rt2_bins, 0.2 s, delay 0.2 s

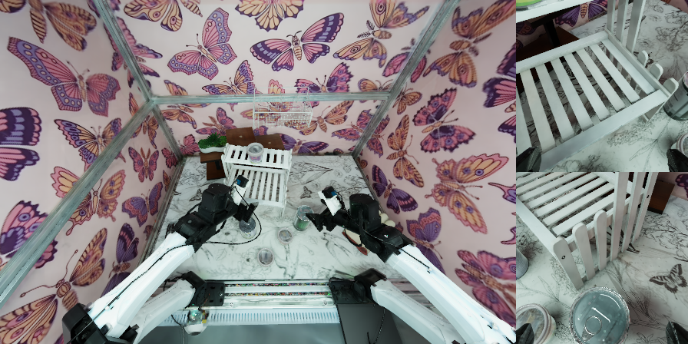R 257 -158 202, 64 54 -55, 64 -77 -1, 92. L 283 113 246, 67 -53 -51, -63 -78 -1, 90. Camera -51 69 803, 64 0 -77, -1 -100 -1

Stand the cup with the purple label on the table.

0 128 128 128 128 128 128 0 138 126 148 130 131 132 3
